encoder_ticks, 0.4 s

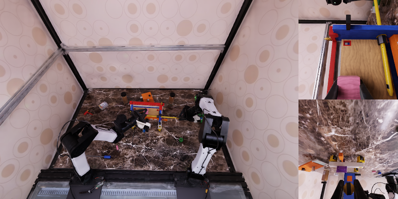R joints -10 109 86 -69 -34 83, 358 -272 115, 7 57 -82, -100 9 -3, 15. L joints -41 105 41 65 8 90, 360 -29 183, 67 -75 1, 0 -1 -100, 30. Camera -121 -72 885, 64 2 -77, 2 -100 -1
1932,3293,3022,1267,1656,2993,15,1583,3247,2514,2783,2144,3073,30

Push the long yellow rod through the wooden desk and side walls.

1932,3297,3028,1260,1657,2993,12,1583,3247,2514,2783,2144,3073,0
